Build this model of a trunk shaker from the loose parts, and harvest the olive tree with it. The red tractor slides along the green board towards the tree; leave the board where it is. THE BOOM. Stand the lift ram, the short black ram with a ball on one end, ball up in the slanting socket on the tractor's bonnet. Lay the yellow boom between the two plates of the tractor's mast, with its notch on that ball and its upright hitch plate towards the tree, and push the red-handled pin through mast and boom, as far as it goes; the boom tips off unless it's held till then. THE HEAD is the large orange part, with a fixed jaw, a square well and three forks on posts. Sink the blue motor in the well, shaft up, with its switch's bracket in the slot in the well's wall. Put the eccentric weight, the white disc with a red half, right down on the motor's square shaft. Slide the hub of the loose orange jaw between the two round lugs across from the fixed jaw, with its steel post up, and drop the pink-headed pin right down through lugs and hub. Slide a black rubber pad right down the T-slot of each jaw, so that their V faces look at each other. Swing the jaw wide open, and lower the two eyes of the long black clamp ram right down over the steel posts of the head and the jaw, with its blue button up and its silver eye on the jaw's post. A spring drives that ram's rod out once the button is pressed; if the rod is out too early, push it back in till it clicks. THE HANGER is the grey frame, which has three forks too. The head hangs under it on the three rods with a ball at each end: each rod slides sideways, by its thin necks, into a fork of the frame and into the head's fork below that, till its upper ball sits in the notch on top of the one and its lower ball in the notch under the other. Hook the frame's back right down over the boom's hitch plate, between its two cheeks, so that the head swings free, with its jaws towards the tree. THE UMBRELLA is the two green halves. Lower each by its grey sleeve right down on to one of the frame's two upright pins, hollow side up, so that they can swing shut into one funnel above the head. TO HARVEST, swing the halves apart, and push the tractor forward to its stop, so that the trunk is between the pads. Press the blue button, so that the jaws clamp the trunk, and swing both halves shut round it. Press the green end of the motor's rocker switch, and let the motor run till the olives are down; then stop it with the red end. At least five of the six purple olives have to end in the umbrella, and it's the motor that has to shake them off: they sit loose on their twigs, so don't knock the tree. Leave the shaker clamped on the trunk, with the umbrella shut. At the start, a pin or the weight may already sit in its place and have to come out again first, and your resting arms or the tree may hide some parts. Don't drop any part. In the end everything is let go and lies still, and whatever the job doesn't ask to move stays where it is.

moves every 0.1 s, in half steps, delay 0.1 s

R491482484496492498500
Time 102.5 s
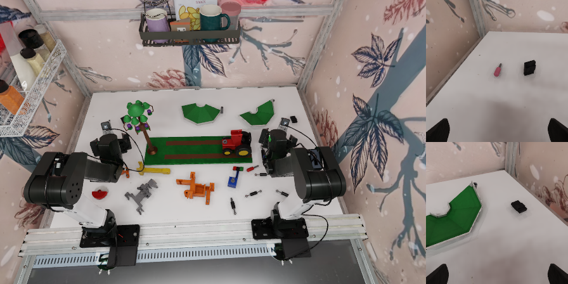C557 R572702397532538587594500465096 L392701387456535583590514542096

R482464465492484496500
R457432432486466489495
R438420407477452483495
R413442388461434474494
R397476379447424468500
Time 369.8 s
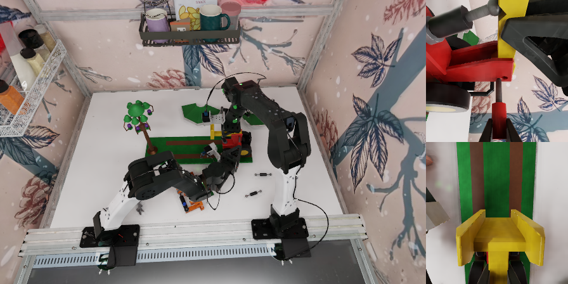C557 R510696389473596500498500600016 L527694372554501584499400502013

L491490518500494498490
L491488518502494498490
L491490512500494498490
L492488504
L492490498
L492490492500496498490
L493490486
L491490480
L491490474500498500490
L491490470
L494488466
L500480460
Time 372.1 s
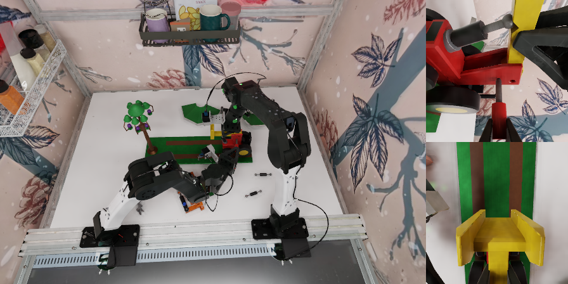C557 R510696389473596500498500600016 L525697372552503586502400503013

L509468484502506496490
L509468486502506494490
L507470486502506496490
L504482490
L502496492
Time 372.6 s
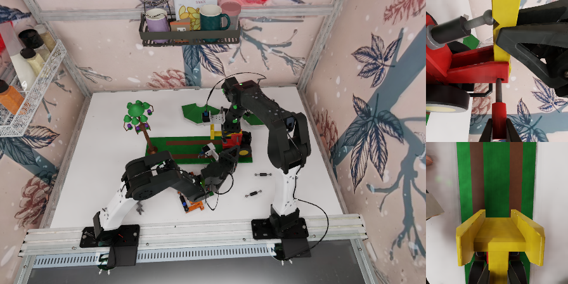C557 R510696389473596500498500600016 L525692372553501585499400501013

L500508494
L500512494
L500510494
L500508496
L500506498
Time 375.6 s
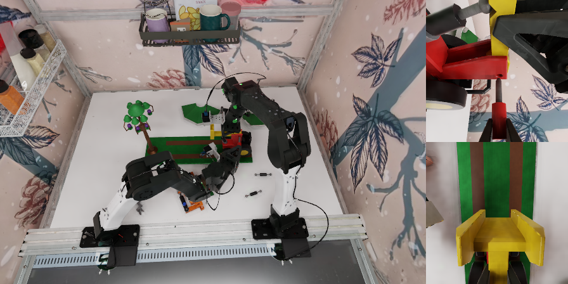C557 R510696389473596500498500600016 L527693371554501584499400502013

L498498506
L498502508
L498502508500496500490
L496502510
L495502512
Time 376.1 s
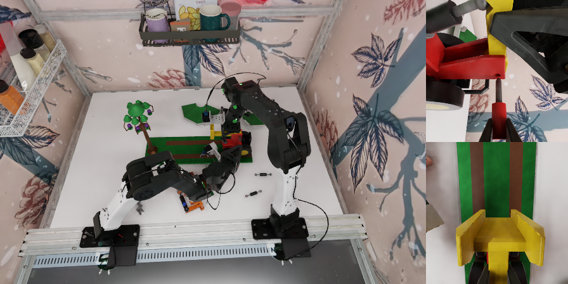C557 R510696389473596500498500600016 L527692372554500584498400501013

L493502514
L493502516
L493502518500494500490
L493502516
L493502520
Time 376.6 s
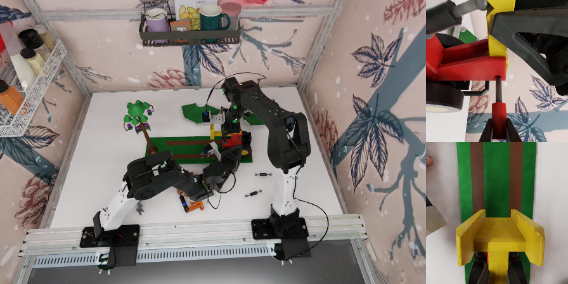C557 R510696389473596500498500600016 L528692372554500584498400501013

L493500518
L491500518
L491500518
L489500518
L489500518500494500490
L489500518
L489500518
L489500516
L489500516
L489500516
L489500518
L489500518
L489500516
L490500510
L488500503
L488500497
L488500491
L489502483500496502490
L489502477
L489502473
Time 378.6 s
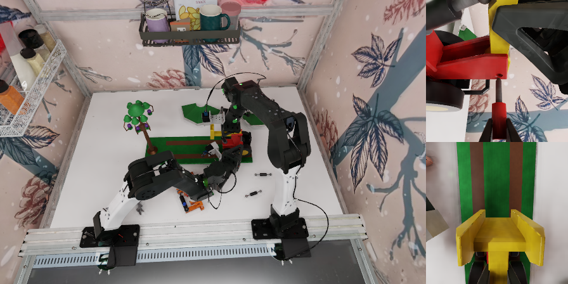C557 R510696389473596500498500600016 L528693372554500584498400501013

L489500467
L492498464
L496494460500502500490
L498488462
L497484470
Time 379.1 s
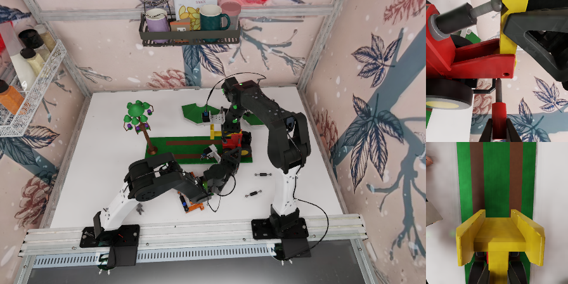C557 R510696389473596500498500600016 L527695370552502585500400502013

L497480480
L499476486
L498476490
L498476494502504496490
L500476496502506496490
L500476500502506498490
L502476496502506496490
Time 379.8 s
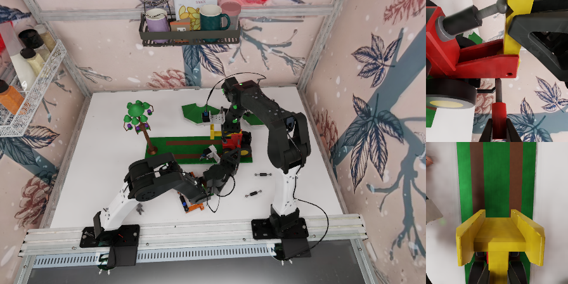C557 R510696389473596500498500600016 L526696371552503585501400503013

L505476488502506496490
L509476484502506496490
L509476484502506496490
L507476484502506496490
L507476484502506496490
L507476484502506496490
L505478488
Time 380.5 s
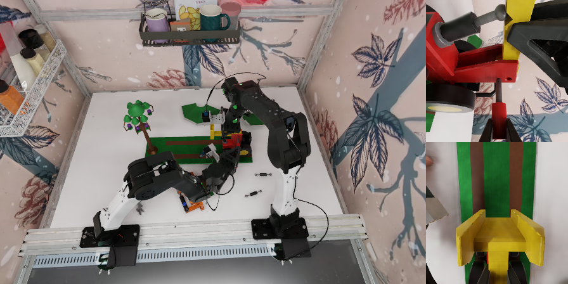C557 R510696389473596500498500600016 L526694372553502585500400502013

L500486490
L500498492
L500508492
L500506494
L500506498
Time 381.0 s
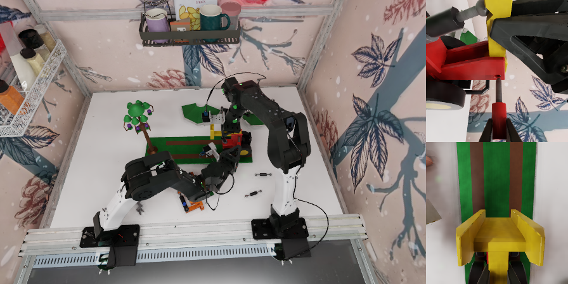C557 R510696389473596500498500600016 L526692371554501584499400502013

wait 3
L500502504
L500502504
L500500506
L500500508
L500500508500498500490
L502500510
L502500510
L501500512
L501500514500496500490
L503498514
L503498518
L501502520500494500490
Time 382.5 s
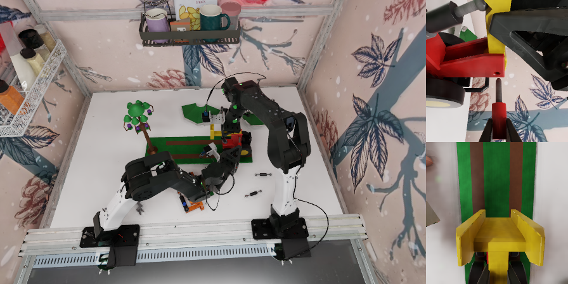C557 R510696389473596500498500600016 L527691371554500584498400501013

L499506522
L499510524500494500490
L497512524500494502490
L497516524500494502490
L499516520498494502490
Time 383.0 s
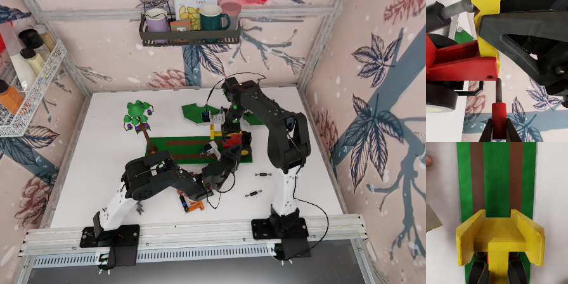C557 R510696389473596500498500600016 L527690372554499584497400501013

L499518518
L497518516498496504490
L497520516498496504490
L497522516498496504490
L497522514498496504490
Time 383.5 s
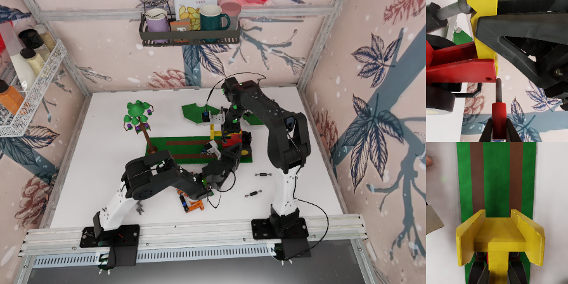C557 R510696389473596500498500600016 L527690373553498585496400500013

L497520512498496504490
L496522510498496506490
L496522508498498506490
L496522506498498508490
L496520502496498508490
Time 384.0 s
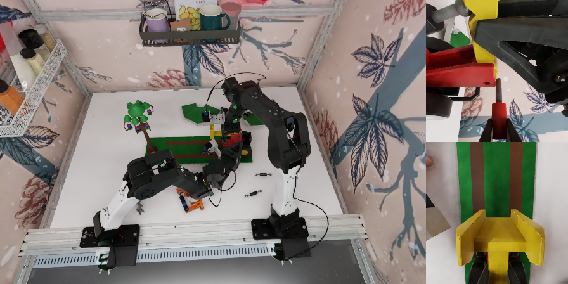C557 R510696389473596500498500600016 L527689374553496585494400499013

L496520502496498508490
L496520502496498508490
L498520500496498508490
L496518502498498508490
L496516502498498506490
L496516500498498506490
L496516500498498506490
L498516500498498506490
L498514500498498506490
L498514500
L498514502
L496514502
L498514500
L498514502
L498514502
L498514500
L498512500
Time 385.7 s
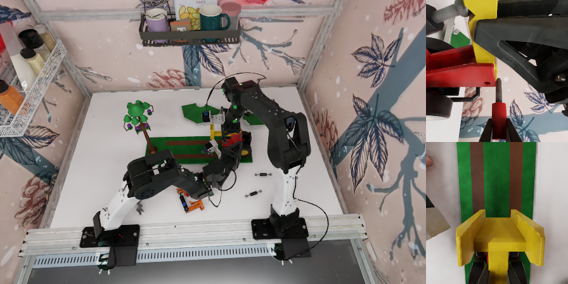C557 R510696389473596500498500600016 L528689374552497585495400499014

L498512500
L498512494
L497514488498500504490
L497514482
L497514476498502504490
L499514470498504504490
L498514466496504506490
L500514462496506506490
L504514458496506506490
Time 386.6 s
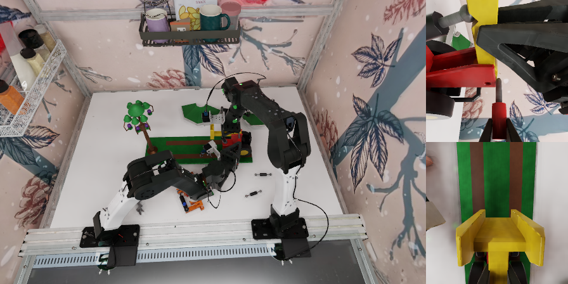C557 R510696389473596500498500600016 L526690373550497586495400499013

L508510458498508504490
L512480462502510492490
L523420471511510470490
L531394475514512461490
L533386485516512459490
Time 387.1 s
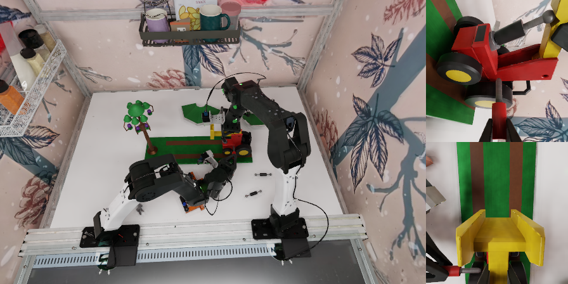C557 R510696389473596500498500600016 L523707369548516586518402509013

L530384491516512457490
L532382497516514457490
L532380499516514455490
L534380502516514455490
L534378506516516455490
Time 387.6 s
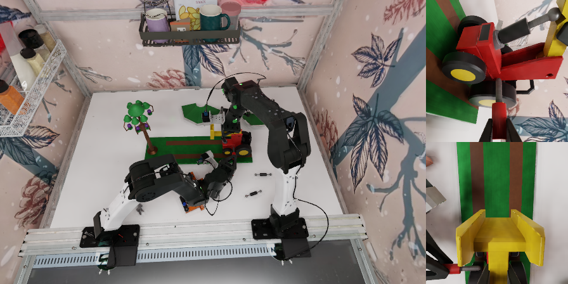C557 R510696389473596500498500600016 L522708369548518586519402510013

L536376502516516455490
L538374498518516453490
L540372492518516453490
L542370490518514453490
L540370492518514453490
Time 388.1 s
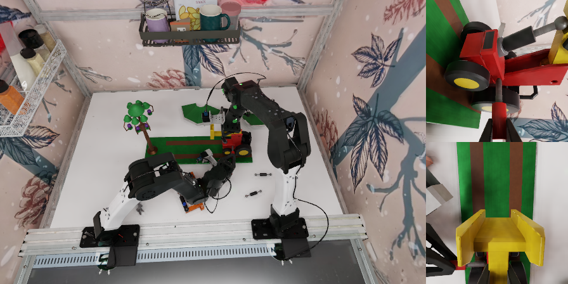C557 R510696389473596500498500600016 L522708371548519586520403510014

L540370492518514453490
L536374492518512453490
L528380493518510457490
L518396497516506461490
L510424498513504469490
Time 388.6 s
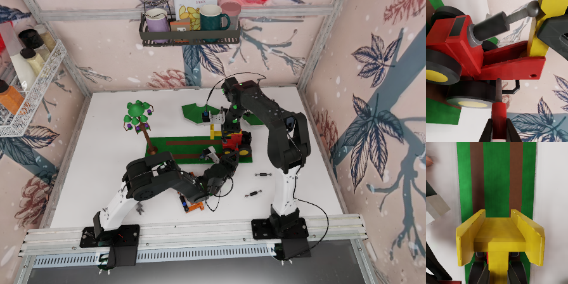C557 R510696389473596500498500600016 L526699371553510584509401506014

L504452498509500478490
L500472498507500486490
L500482500504500490490
L498488500504500492490
L500496498
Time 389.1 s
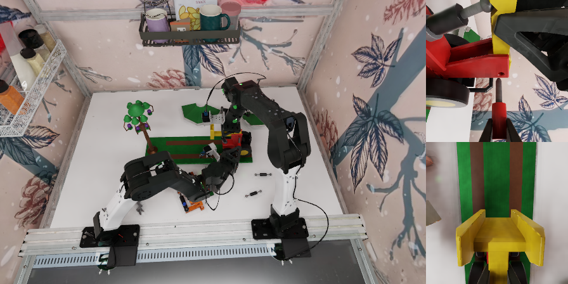C557 R510696389473596500498500600016 L526692371555502584500400502014

hold
L500510500
L500512500
L500514500
L500514498
L500514500
L500512500
L500512500
L500512500
L500512500
L500510498
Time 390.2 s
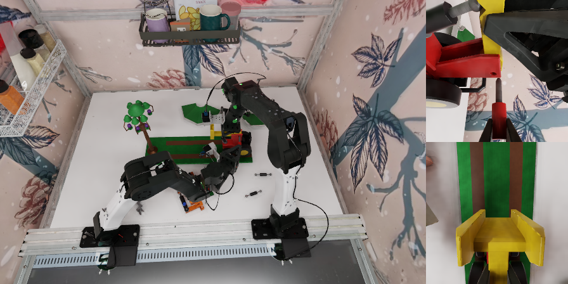C557 R510696389473596500498500600016 L526691371555500584498400501014

L500508500
L500504500
L500504498
hold
hold
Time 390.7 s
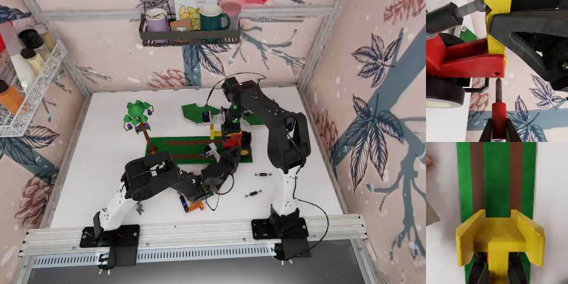C557 R510696389473596500498500600016 L527692370555501584499400502014

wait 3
R500500500500500498490 L498502504
R500500500500500496490 L496502506500498500490
L496502508
L496502510
L495500514500496500490
L495498514
L495496512
L498494510
